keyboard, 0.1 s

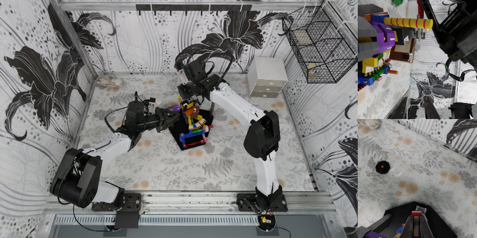R 18 703 584, -35 75 56, 85 0 53, 11. L -17 701 435, 90 23 37, 22 -97 8, 19. Camera 903, -1 86 52, 100 1 0

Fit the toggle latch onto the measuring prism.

R> a1 s3 i1 q1 x11
